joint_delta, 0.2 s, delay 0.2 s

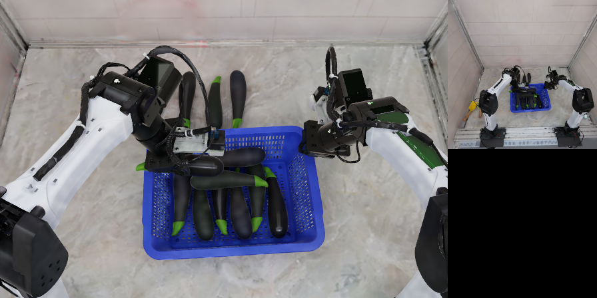R joints 11 105 77 -46 -20 14, 377 -173 100, 19 37 -91, -4 93 37, 13. L joints -26 107 97 -74 22 67, 312 83 170, -7 -37 -92, 99 -10 -4, 39. Camera 0 7 883, 43 0 -90, -1 -100 0

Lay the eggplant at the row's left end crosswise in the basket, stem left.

R500500500500500500494 L333508431692447242494
